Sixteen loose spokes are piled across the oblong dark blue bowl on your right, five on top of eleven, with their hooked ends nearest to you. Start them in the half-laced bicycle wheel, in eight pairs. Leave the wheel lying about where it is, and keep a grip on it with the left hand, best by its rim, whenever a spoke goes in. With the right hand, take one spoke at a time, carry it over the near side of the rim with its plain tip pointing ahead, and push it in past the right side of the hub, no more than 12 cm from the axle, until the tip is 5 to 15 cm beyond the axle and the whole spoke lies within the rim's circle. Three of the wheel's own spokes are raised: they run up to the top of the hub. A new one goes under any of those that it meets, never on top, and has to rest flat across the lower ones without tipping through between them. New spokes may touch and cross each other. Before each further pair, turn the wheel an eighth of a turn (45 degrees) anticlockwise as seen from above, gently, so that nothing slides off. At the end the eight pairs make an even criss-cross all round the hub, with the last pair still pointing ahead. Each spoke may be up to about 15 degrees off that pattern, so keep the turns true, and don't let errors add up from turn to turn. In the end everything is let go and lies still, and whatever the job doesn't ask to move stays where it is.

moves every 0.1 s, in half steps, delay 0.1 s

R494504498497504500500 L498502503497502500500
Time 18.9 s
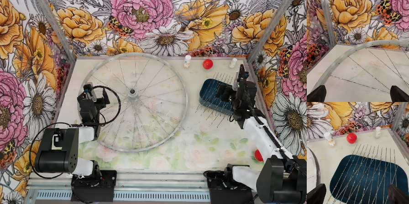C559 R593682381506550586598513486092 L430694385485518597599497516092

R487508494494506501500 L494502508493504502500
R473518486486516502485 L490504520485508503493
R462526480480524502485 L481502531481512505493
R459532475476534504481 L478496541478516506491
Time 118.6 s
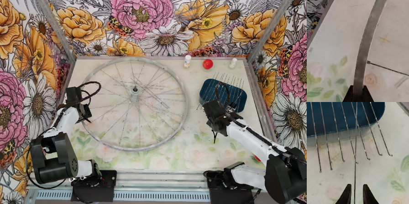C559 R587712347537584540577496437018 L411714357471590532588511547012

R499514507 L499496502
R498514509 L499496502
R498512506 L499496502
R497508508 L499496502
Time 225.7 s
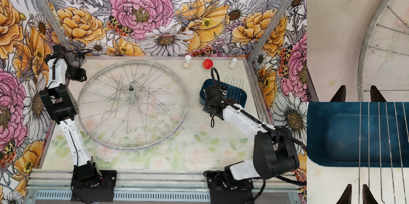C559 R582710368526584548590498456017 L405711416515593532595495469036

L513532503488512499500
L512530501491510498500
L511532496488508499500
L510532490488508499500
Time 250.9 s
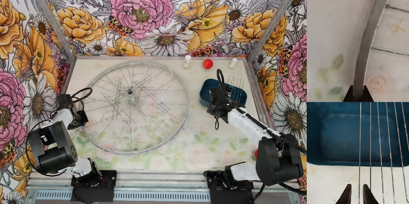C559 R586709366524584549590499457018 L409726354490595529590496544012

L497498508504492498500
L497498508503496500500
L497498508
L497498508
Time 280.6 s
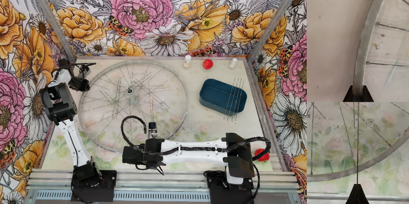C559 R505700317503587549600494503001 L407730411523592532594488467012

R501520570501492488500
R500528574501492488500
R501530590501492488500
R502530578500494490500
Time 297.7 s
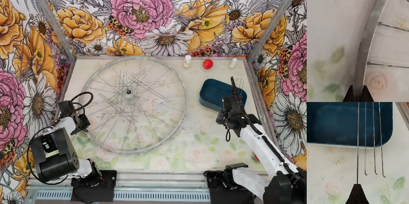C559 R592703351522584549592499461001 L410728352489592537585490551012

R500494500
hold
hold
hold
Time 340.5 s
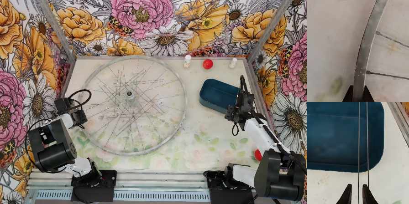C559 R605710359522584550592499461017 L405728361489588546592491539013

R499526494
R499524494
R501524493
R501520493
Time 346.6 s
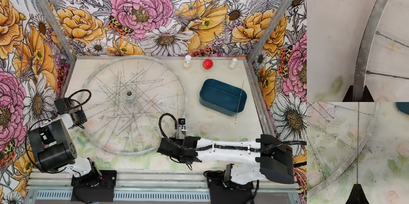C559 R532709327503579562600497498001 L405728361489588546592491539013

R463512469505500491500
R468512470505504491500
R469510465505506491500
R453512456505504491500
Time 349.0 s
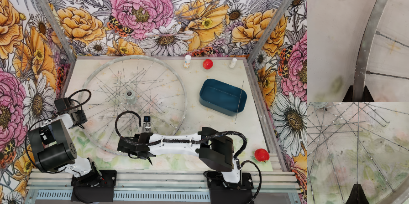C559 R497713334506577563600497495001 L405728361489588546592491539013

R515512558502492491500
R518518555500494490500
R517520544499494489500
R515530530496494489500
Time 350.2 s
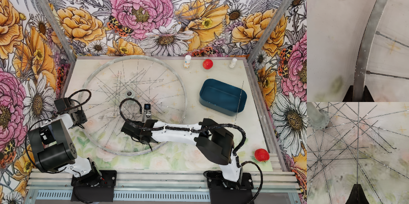C559 R497714349503575566600498497001 L405728361489588546592491539013

R520540498494498488500
R521536496494496488500
R521534496493496489500
R521534496494498488500
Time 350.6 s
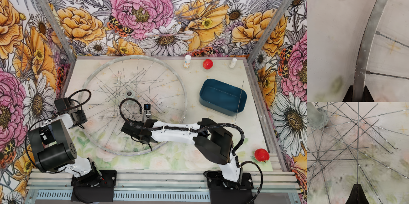C559 R497715350504576565600498497001 L405728361489588546592491539013

R518528496495498491500
R511518499495498493500
R507510498
hold
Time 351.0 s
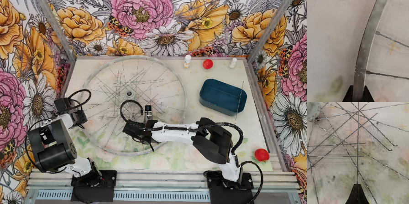C559 R499719349506577563600493498001 L405728361489588546592491539013

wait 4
R500502500
R497506500
R497512500
R497514500
R496512502502502501507
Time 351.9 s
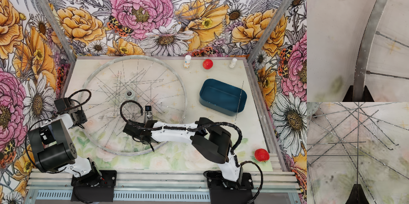C559 R500720349507578563600492499001 L405728361489588546592491539013

R496508502503502502507
R497504500503500502511
R497500500503500502508
hold
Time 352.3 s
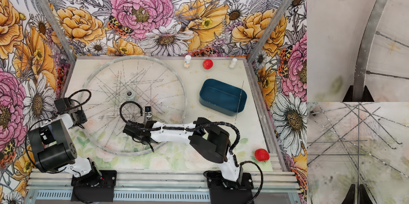C559 R500722349507578563600492499009 L405728361489588546592491539013

hold
hold
hold
R500494500
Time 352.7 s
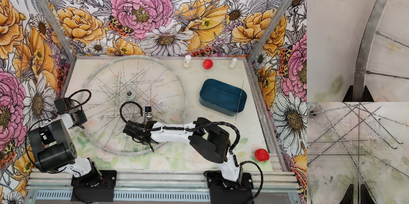C559 R499722349507578563600492499011 L405728361489588546592491539013

R499490502
R500476500
R498464499
R498440499
R497416500
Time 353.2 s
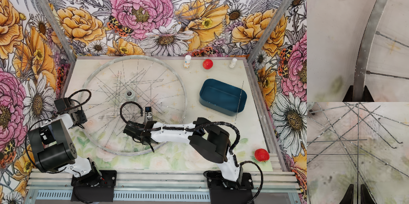C559 R500722349508578562600491499011 L405728361489588546592491539013

R509404507503504505500
R525404510504506508500
R553424516502508507506
R575446524501510506506
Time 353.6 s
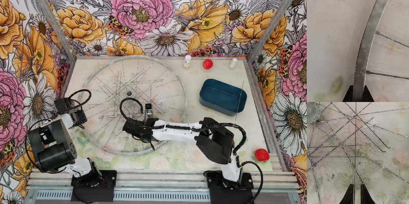C559 R501714349507578563600492498013 L405728361489588546592491539013

R595466529499512502500
R572478521498508503500
R562476518498506506500
R559474519498504509500
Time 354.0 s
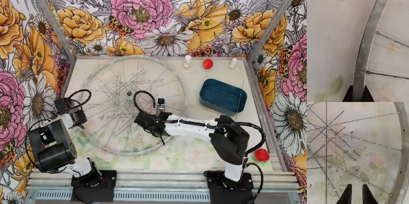C559 R515711353513578561599490491017 L405728361489588546592491539013

R574474522498506509500
R554474519500504510500
R550474517500502510500
R553476514500502510500
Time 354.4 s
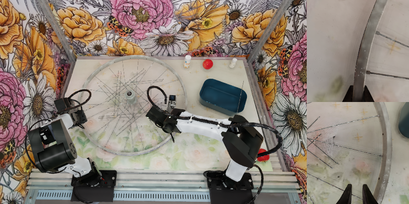C559 R527709356516578560599491486017 L405728361489588546592491539013

R571478513498504509500
R560476514498504509500
R557476512500502510500
R558480510500502510500
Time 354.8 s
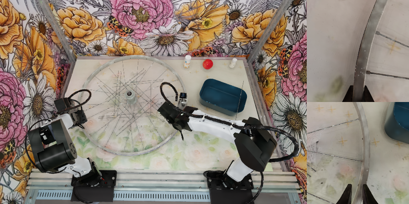C559 R539708358518579558598492482017 L405728361489588546592491539013

R574482510498504509500
R554480509499502507500
R549478508501500508500
R555482505500500510500
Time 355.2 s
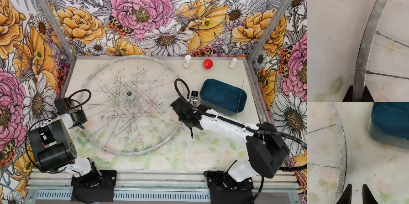C559 R551707359520580556597492477017 L405728361489588546592491539013

R574482502500502510500
R554480502501500508500
R547480501501498508500
R551484500501498508500
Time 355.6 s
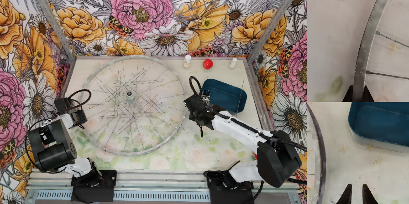C559 R563706359521581555596494473017 L405728361489588546592491539013

R571486497499502507500
R554484499502500507500
R548482500502498507500
R552486498501496508500
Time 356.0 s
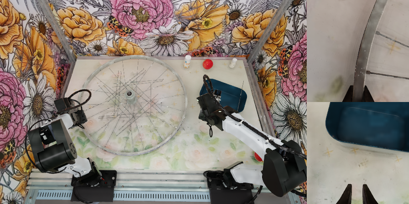C559 R574705358523582553595494468017 L405728361489588546592491539013

R562488498501498508500
R567486496502498507500
R562488498504496508500
R551488500504494508500
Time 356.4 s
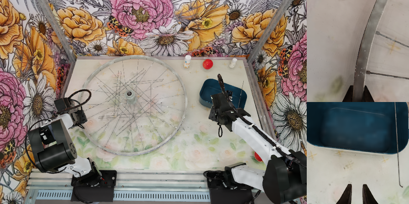C559 R587705357524583550593495464017 L405728361489588546592491539013

R554488499505494507500
R550488501505494507500
R547488501506494505500
R538490504506492505500
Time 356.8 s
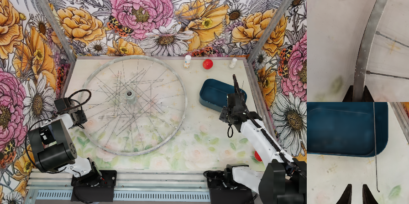C559 R599706355525584547592495460017 L405728361489588546592491539013

R527490508508490506500
R521490509508490506500
R513494513509492505500
R504496514509492505500
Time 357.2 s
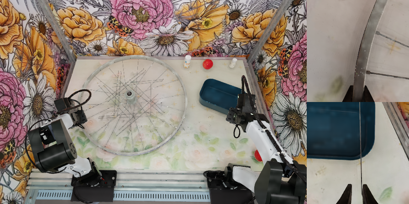C559 R606707353524585546591496459017 L405728361489588546592491539013

R502500514509492505500
R503502515509494505500
R502498514510494503500
R499500514509494505500
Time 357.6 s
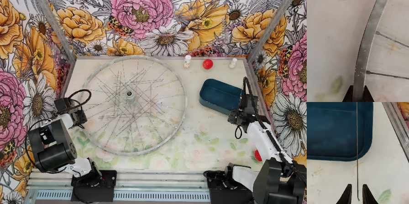C559 R607709353524585547592496460017 L405728361489588546592491539013

R499502514509494505500
R500498516509494505500
R498496516508494503500
R495492516508494503500
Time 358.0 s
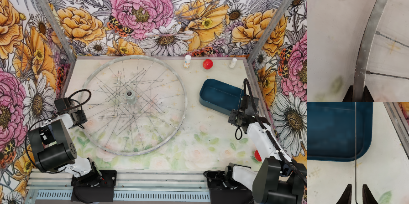C559 R608710353523585547592497461017 L405728361489588546592491539013

R493490515509496502500
R494490513508496503500
R494490513508496503500
R494490511508496503500
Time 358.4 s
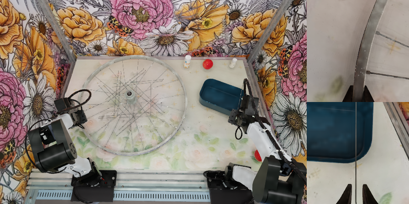C559 R608710354523585548592497461017 L405728361489588546592491539013

R495492509506496502500
R498494506
R500494503
R500496500
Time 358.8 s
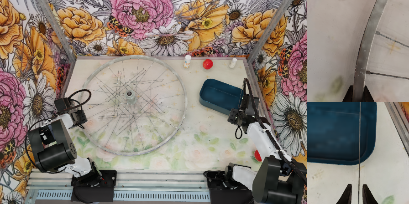C559 R607710355521584550593499463017 L405728361489588546592491539013

hold
hold
hold
hold
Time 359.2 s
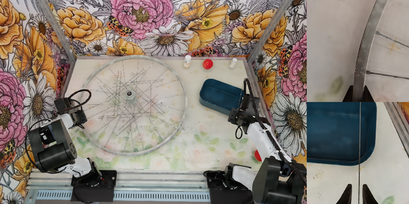C559 R607709355521584551593499463017 L405728361489588546592491539013

hold
R501506498
R501512498
R501516498
R503518500
R504516501
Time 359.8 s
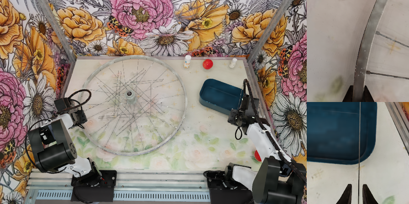C559 R607711355521584551593499463017 L405728361489588546592491539013

R503516502
R503518502
R503518502
R503520502
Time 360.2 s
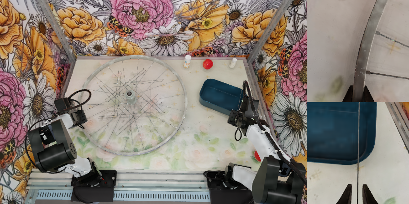C559 R608712355521583551593499463017 L405728361489588546592491539013

R502518501
R502514501
R502512501
R502510501
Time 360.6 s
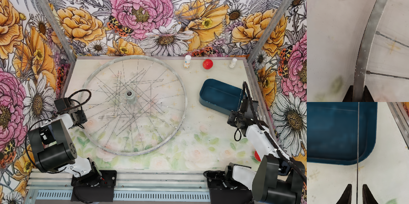C559 R608714355521583551593499463017 L405728361489588546592491539013

R500510500
R500510500496500502495
R500510500496500502495
R500508500497500500494
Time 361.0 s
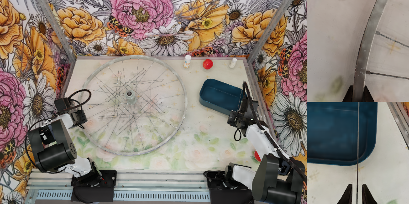C559 R608714355521583551593499463014 L405728361489588546592491539013

R500502500500500500495
R500500500500500500495
R500500500500500500495
hold
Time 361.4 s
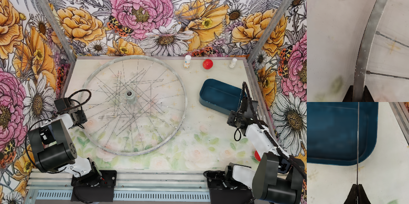C559 R608715355521584551593499463002 L405728361489588546592491539013

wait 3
R500488500
R500476500
R494456485
R488438470
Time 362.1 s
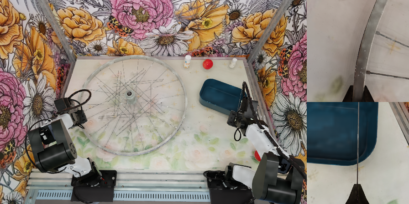C559 R608714354521584550593499463001 L405728361489588546592491539013

R480424451
R473422438
R477448449
R486476463493504502500
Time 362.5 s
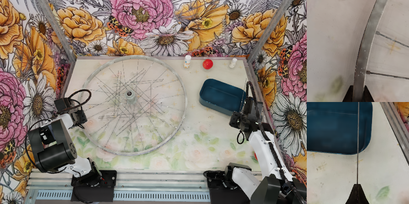C559 R606704349521582554593500464001 L405728361489588546592491539013

R496494479492506501500
R499496489493506499500
R501490496
R502488501
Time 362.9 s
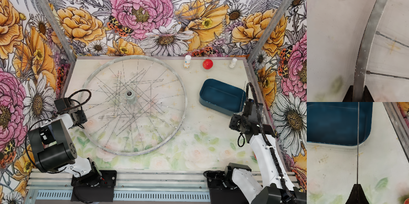C559 R604704345520584550593500464001 L405728361489588546592491539013

R503486502
R503490502
R502496501
hold
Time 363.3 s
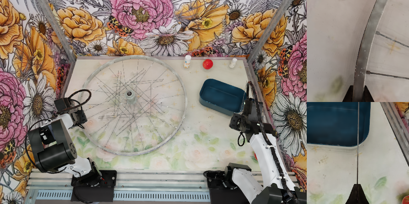C559 R605702345521584550592499462001 L405728361489588546592491539013

hold
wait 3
R487500500503496500500
R474502500
R451504497503492500500
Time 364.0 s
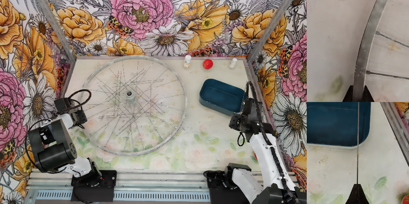C559 R603702345521584550593499463001 L405728361489588546592491539013

R435510492504492498500
R429514487504494498500
R432522480501496498500
R440528476500500497500
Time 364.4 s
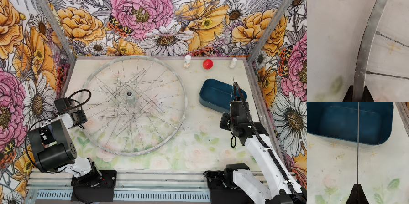C559 R591701346516582555596499473001 L405728361489588546592491539013

R443528473498502496500
R443528473498502496500
R444528474499504494500
R444528471499504494500
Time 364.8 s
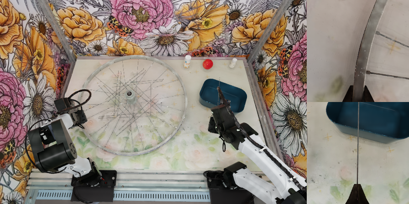C559 R577702344512581557598499480001 L405728361489588546592491539013

R443526473502502494500
R441520471502502494500
R441516474505502494500
R462508483505506497500
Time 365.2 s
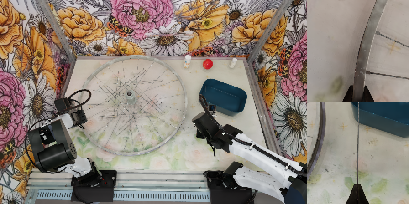C559 R564706339510581557599497487001 L405728361489588546592491539013

R461502485507506498500
R455502483508504496500
R452504483507502495500
R449508478507500495500
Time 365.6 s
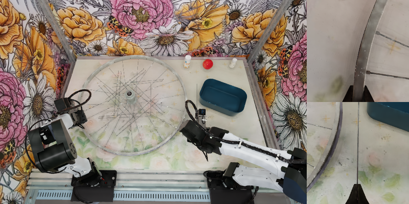C559 R553707336508580559600496491001 L405728361489588546592491539013

R450506476508502496500
R444506474508498493500
R441506471507498495500
R444506471508500493500
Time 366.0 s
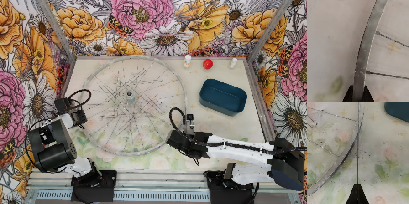C559 R541709331505579561600496496001 L405728361489588546592491539013

R444508468508500493500
R465508477508502493500
R467508477506504492500
R464506474506506492500
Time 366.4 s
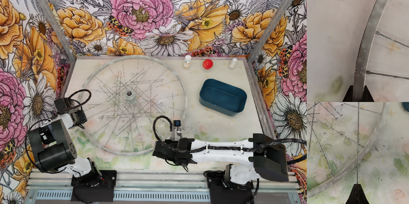C559 R528710325502579562600497500001 L405728361489588546592491539013

R448508466506504492500
R470508477506504492500
R477508477506506489500
R475508473506506489500
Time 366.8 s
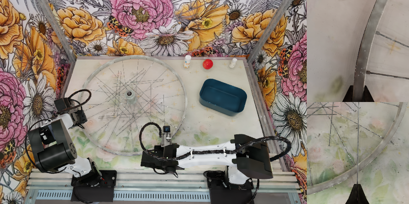C559 R517711320501578562600499501001 L405728361489588546592491539013

R463508469506506489500
R457512461506504489500
R461512462506506487500
R472510471506506487500
